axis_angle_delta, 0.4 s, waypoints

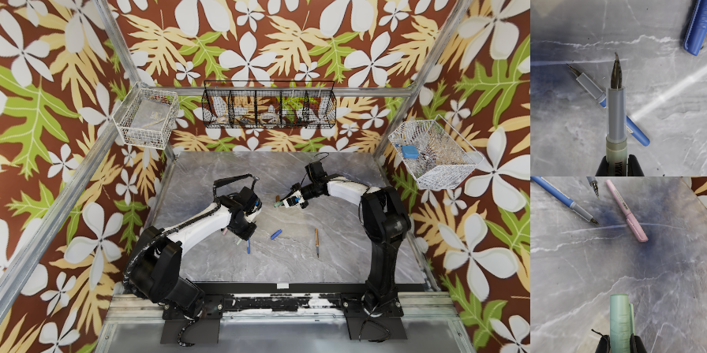R 371 -21 102, -3 82 -58, 75 40 53, 10. L 241 134 89, 13 -15 -98, -59 -81 5, 10. Camera -119 67 884, 63 -1 -78, -1 -100 0

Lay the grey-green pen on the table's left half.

right position: -0.7 -2.6 -4.2; rotation: -0.56 0.80 -0.23 26.9; gripper: 0.0
left position: 0.1 -0.1 0.0; rotation: 0.28 0.42 -0.87 0.2; gripper: 0.0
